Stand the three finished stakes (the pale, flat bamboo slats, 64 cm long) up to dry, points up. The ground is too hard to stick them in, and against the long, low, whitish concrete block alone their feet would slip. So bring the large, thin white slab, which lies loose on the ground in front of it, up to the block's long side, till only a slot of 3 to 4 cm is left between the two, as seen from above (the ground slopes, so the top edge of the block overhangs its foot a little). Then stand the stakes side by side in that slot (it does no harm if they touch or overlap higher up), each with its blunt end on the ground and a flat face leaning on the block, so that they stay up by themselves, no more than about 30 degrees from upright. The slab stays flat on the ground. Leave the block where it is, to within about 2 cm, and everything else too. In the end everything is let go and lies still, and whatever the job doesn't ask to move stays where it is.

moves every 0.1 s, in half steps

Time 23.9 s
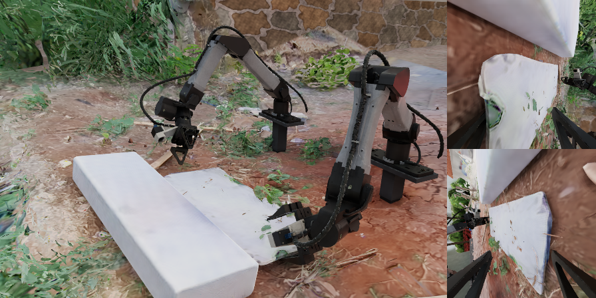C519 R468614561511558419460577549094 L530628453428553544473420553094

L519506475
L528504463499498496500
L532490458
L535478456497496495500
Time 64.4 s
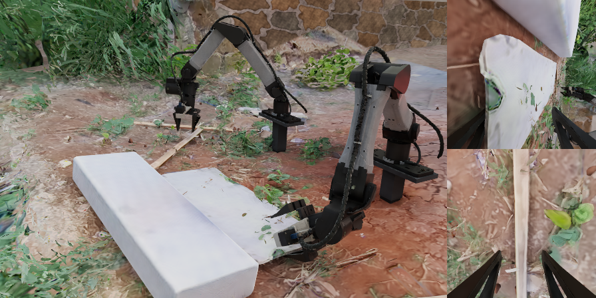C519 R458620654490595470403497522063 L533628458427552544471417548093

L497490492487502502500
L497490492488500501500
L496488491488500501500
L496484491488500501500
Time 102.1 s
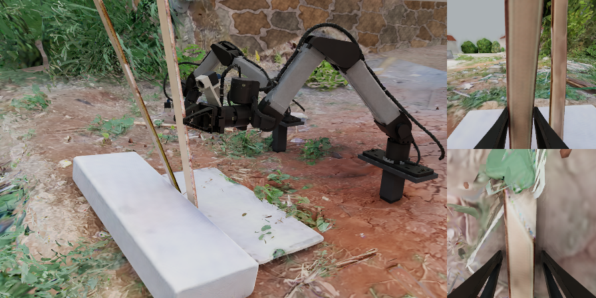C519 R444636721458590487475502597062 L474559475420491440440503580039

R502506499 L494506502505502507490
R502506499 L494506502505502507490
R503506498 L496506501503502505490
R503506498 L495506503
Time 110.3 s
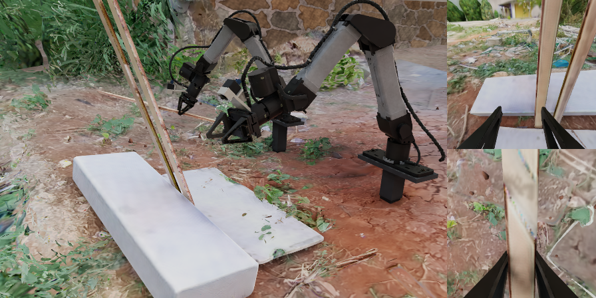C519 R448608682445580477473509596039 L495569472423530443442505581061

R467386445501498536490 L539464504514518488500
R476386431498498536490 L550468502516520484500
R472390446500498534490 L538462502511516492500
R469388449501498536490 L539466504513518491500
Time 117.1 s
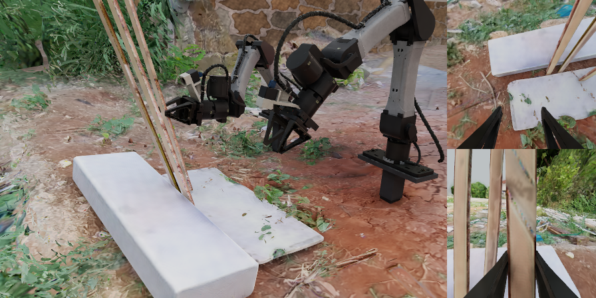C519 R457562509418489444445492583039 L526571461439575473460500592061

R487400502469498519490
R485404503471498518490
R486406505470498516490
R489406505470498516490
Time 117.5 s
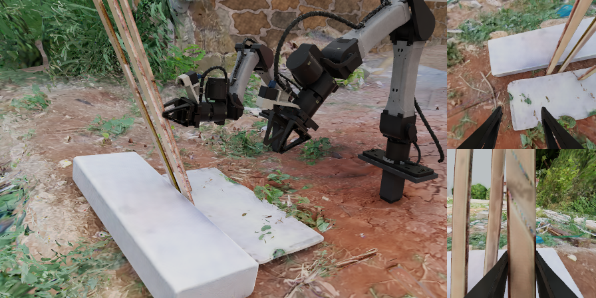C519 R456563507418487444445492583039 L526571461439575473460500592061

R490410507471498515490
R489412508471498515490
R491412509473498514490
R492410510473498514490
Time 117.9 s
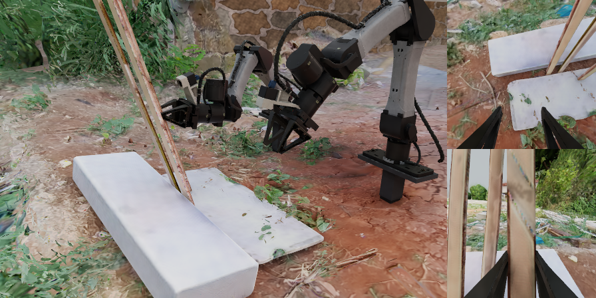C519 R455563507418486445445492583039 L526571461439575473460500592061

R495410511473498514490
R495410513473498514490
R496410512473498514490
R495410513473498514490
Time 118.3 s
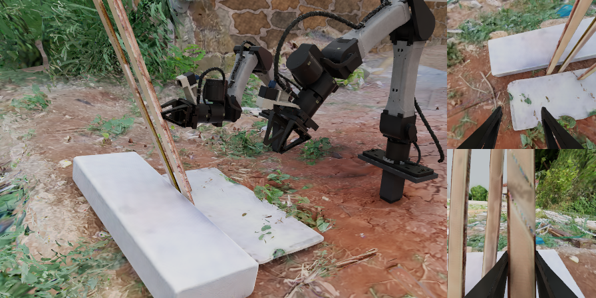C519 R455562506418485444445493583039 L526571461439575473460500592061

R498414511475498513490
R499422513479500512490
R498440514484502509490
R498456511492502506490
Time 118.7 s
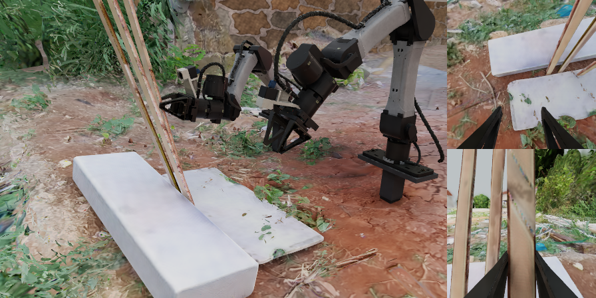C519 R455557507420478445444498583039 L526571461439575473460500592061

R500464507495502503490
R501472504
R502474503
R502474503
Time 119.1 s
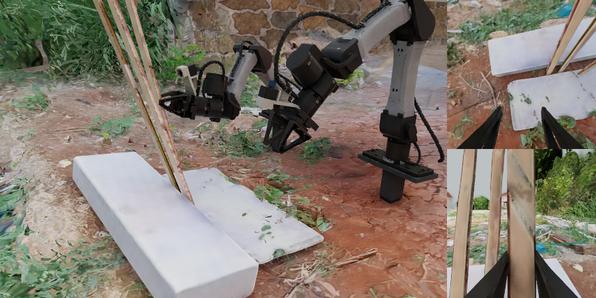C519 R454554507420475446444499583039 L526571461439575473460500592061

R501482502
R500494500
R499508498
R499516498
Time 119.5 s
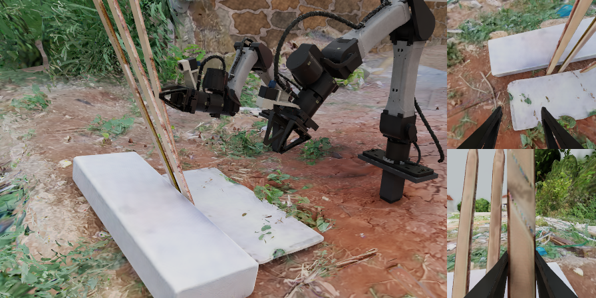C519 R455550508420473446444500583039 L526571461439575473460500592061

R499516498
R499516498
R500516497
R500516497
R499514498
R499512498
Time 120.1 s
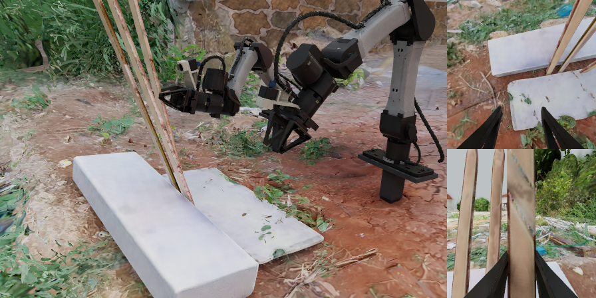C519 R455551508420474446444500583039 L526571461439575473460500592061

R499510498
R499510498
R500508500
R500508500
R499510498500500503490
R498510497498500504490
R495512496492500510490
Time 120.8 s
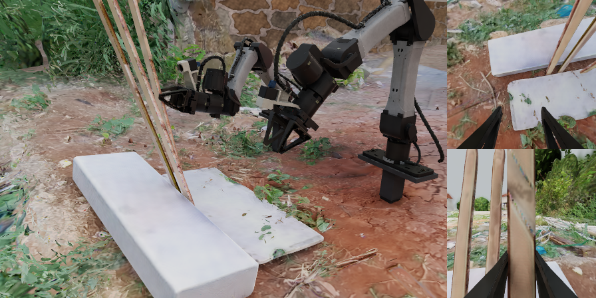C519 R454551507420474446445499583039 L526571461439575473460500592061

R493516493489500515490
R491524491487500519490
R490534492489500520490
R490538497493498515490
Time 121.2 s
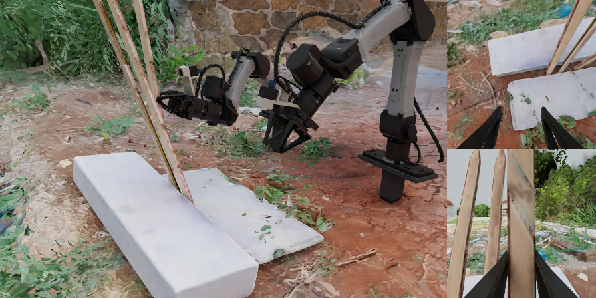C519 R453553506421465449445500584039 L526571461439575473460500592061

R493534497495498511490
R494532499496498508490
R498530497496498505490
R498532497
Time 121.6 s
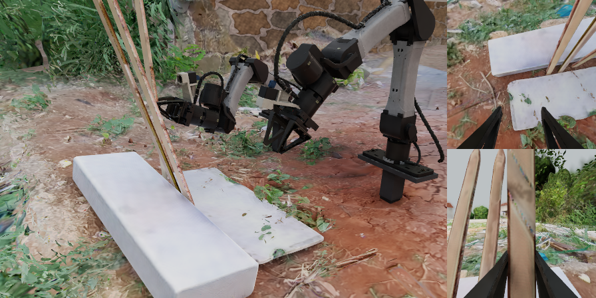C519 R452556506422463450446500584039 L526571461439575473460500592061

R498536497
R498538497
R498538497501496502490
R498536497
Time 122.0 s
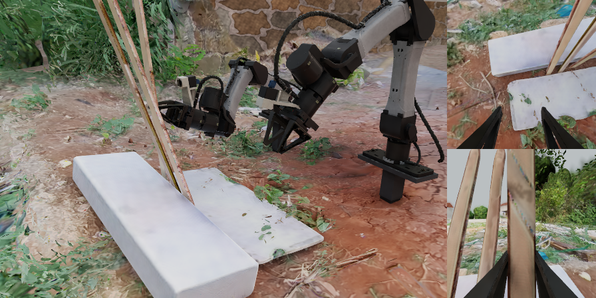C519 R452559506422463449446500584039 L526571461439575473460500592061

R498534497
R497532500
R497530500
R499526498
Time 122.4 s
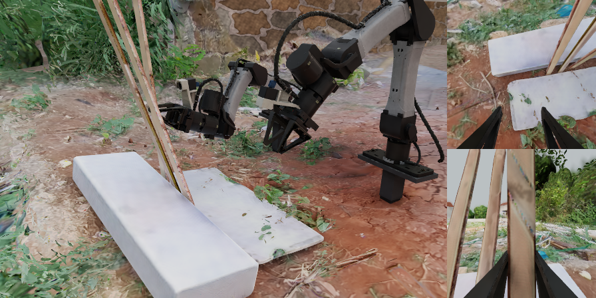C519 R452561505422463449445499584039 L526571461439575473460500592061

R499522498
R499522498
R499520498
R499520498
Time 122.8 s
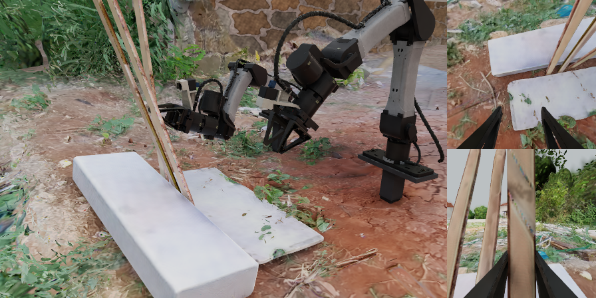C519 R452561505423462449445499584039 L526571461439575473460500592061

R499522498
R500514500
R500506500
R500506500
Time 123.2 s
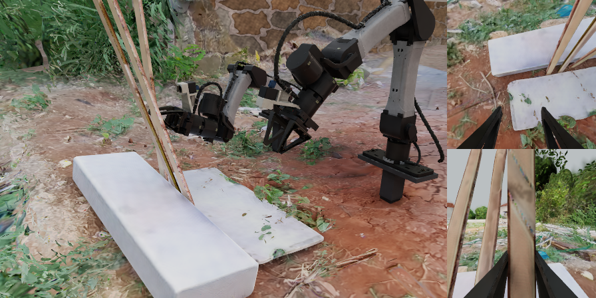C519 R452562505423462448444499583039 L526571461439575473460500592061

R500506500
R500506500
R500506500
R500506500
R500506500
R500506500
R500506500
R499506498
R499506498
R499506498
R499506498
R499506498
R499506498
R499506498
R499506498
R495506496504500495490
R493506493505500494490
R484510487508500487490
R479512483513500484490
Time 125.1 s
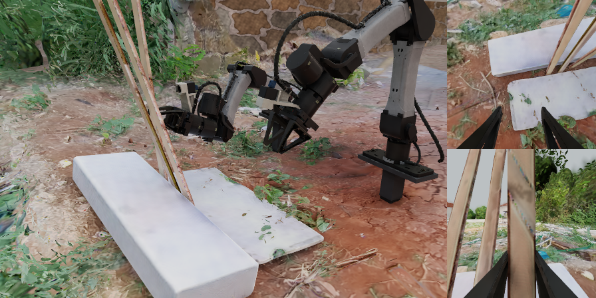C519 R451563505423463448444499583039 L526571461439575473460500592061

R480512485511500485490
R481512484513500484490
R480512485513500484490
R480512485513500481490
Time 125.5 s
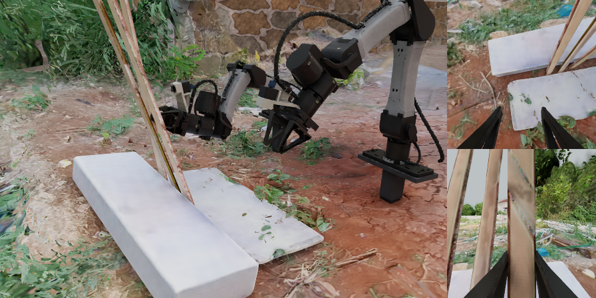C519 R449563503422468447444499583039 L526571461439575473460500592061

R482512488512502482490
R485510489511502485490
R485510489511502485490
R489508491510502486490
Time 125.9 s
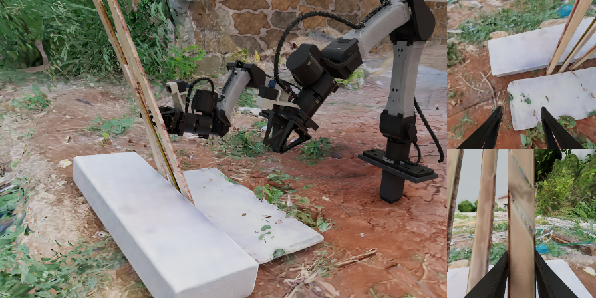C519 R447564502421473445444499583039 L526571461439575473460500592061

R493506493508502490490
R495504496506502491490
R498504497505502494490
R499502498505502494490
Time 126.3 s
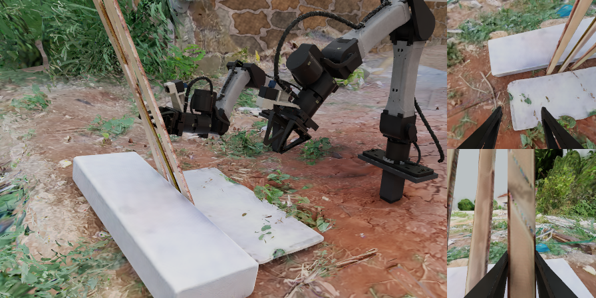C519 R446565501420475445444499583039 L526571461439575473460500592061

R499502498505502494490
R499502498505502494490
R497500500504502495490
R497498500504502495506
R500496500
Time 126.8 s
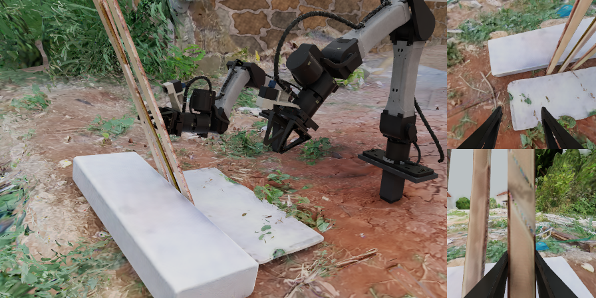C519 R445565502419478446445499583039 L526571461439575473460500592061

R505496504502500499518
R513494508500500503518
R531496520498500504518
R545476529492498506507
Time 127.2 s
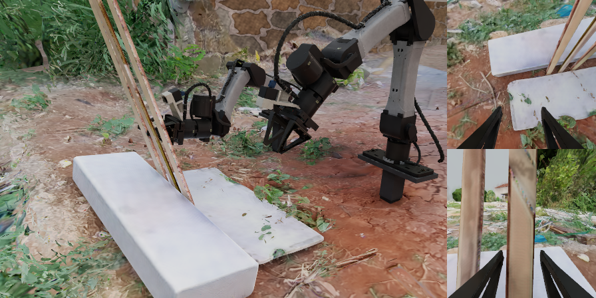C519 R446575504417487445445495583060 L526571461439575473460500592061

R566454542487498509500
R580432544480498514500
R569418535475498517500
R559420539480496509500
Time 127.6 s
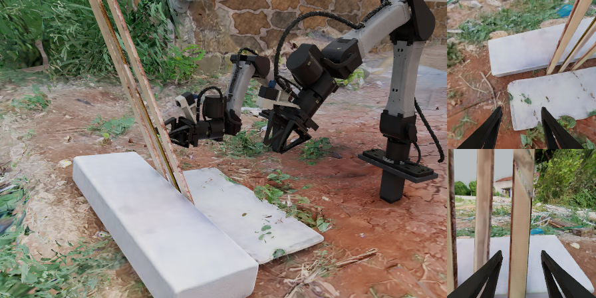C519 R455578510418492444444494583062 L526571461439575473460500592061

R550432548487496502500
R539438558498494490500
R527432552503492483500
R519440548508490477500
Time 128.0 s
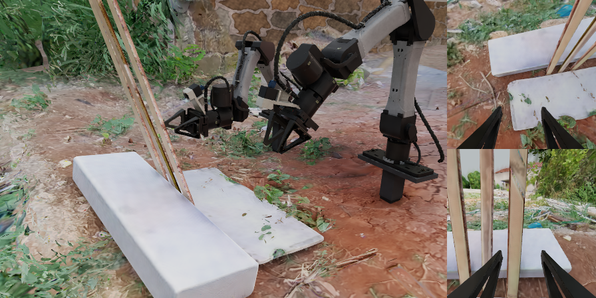C519 R461576518418501443443493582062 L526571461439575473460500592061

R515458546514488471500
R510482549520488466500
R508502550525486463500
R514510548527486462500
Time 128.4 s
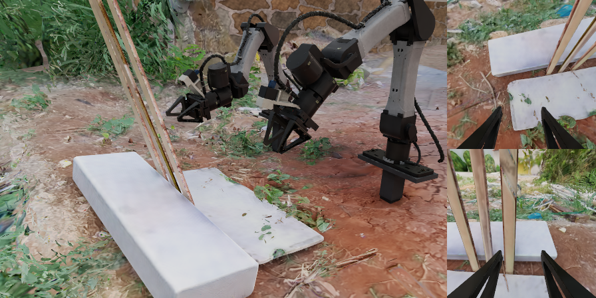C519 R462571527422523441439495579062 L526571461439575473460500592061

R519510548528484460500
R522510548528484460500
R522508548528484460500
R518502546525486463500
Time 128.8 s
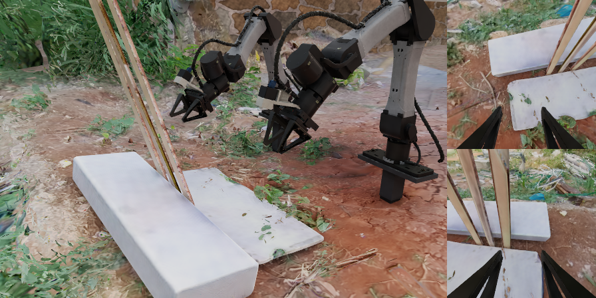C519 R465575537433550445434495575062 L526571461439575473460500592061

R515490536520486466500
R513482525514488475500
R513478518511488480500
R512478514507490485500
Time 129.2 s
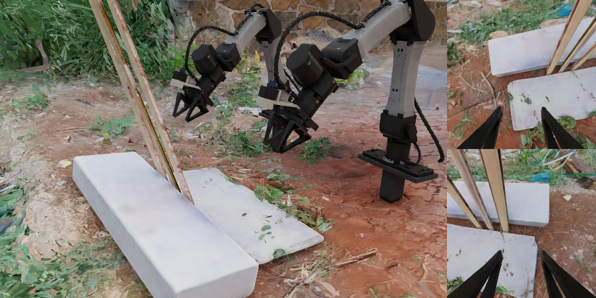C519 R467577543444567451431496573062 L526571461439575473460500592061

R507474510504490488500
R503468508503490490500
R497462502499492496500
R496460501498490497500
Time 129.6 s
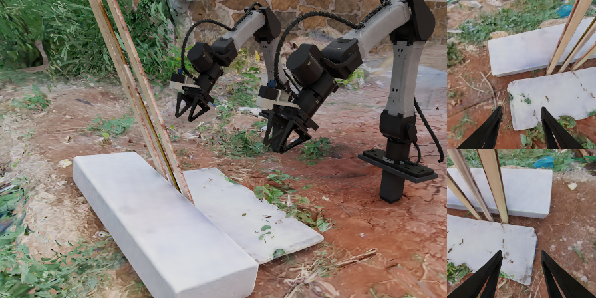C519 R468578547452575455430498572062 L526571461439575473460500592061

R496466501500490497500
R495464496497490500500
R493464490493492505500
R492470486493492507500
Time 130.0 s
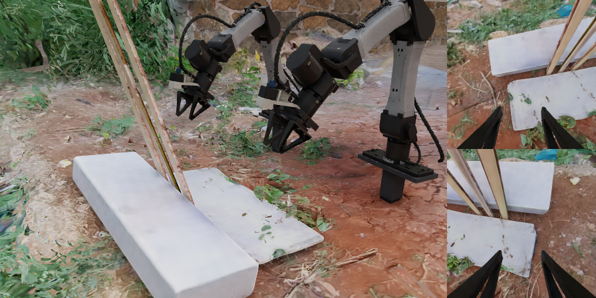C519 R469577549456578457430499571062 L526571461439575473460500592061

R491470484491494509500
R489468481490494510500
R489466481488494511500
R487466482488494511500
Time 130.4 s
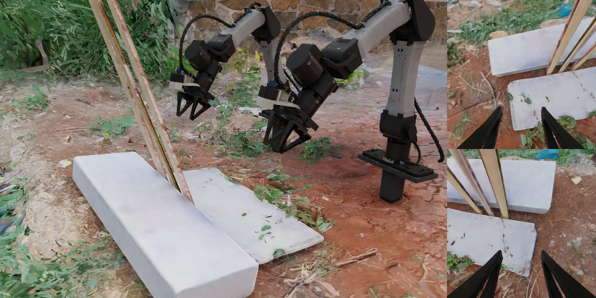C519 R469577548456578456428499570062 L526571461439575473460500592061

R489468484490496510500
R489474488493498507500
R493482493495500503500
R495492496
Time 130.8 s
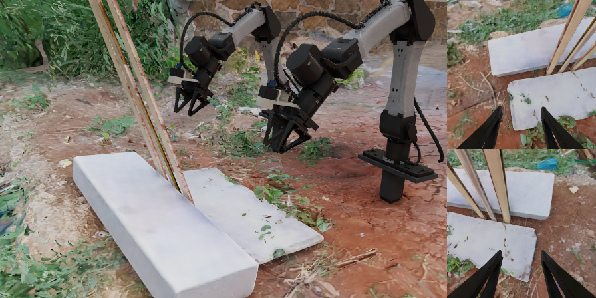C519 R468573546454575452427499569062 L526571461439575473460500592061

hold
hold
hold
hold
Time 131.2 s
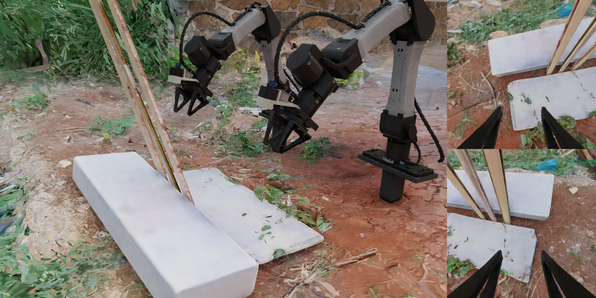C519 R467573546454575452427500569062 L526571461439575473460500592061

hold
hold
hold
hold
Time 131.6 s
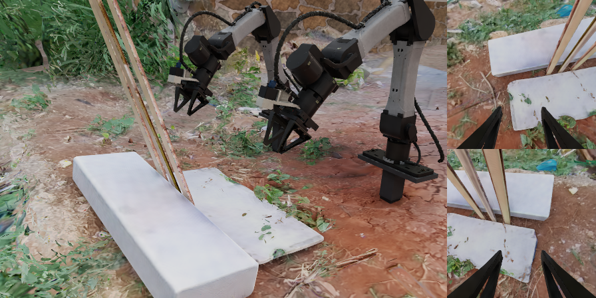C519 R467573546454574452427500569062 L526571461439575473460500592061

R501504502
R501504502
R501504502
R501504502
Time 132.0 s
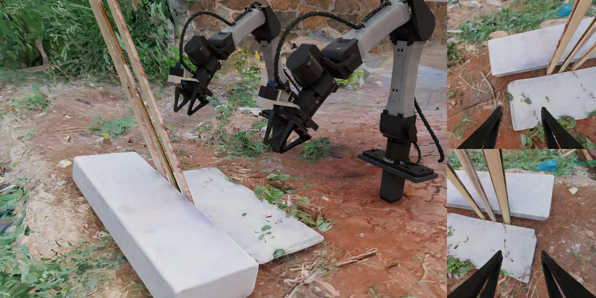C519 R467573546454574452427500569062 L526571461439575473460500592061

R501504502
done
